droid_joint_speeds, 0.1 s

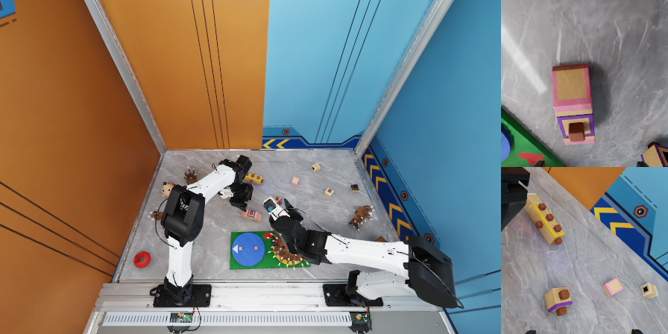R joints 63 75 39 6 50 -12, 269 -55 188, 93 14 -33, 32 -75 58, 56. L joints -28 116 92 -61 15 -98, 335 76 88, -4 -27 -96, 94 -35 6, 56. Camera -124 56 884, 65 0 -76, 0 -100 -1

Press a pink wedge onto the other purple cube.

[-0.67, 0.17, 0.47, -0.68, -0.91, -0.02, 0.42, 0.10, 0.17, 0.33, -0.12, -0.48, 0.52, 0.42]
